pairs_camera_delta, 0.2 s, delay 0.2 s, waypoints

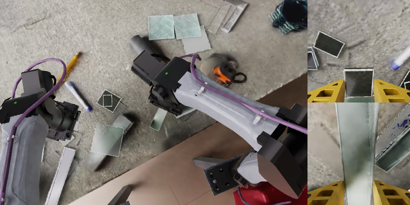R 38 1 706, 0 21 98, 90 42 -9, 28. L -242 64 688, 0 21 98, 29 -94 20, 27. Camera 755, 0 -21 -98

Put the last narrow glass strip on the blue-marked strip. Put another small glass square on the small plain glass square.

R: position x=+88 y=-15 z=+4 rotation rx=+0.6 ry=+6.7 rz=+35.0 grip=-28 | L: position x=+82 y=-72 z=+21 rotation rx=-2.2 ry=+0.9 rz=+3.4 grip=-27
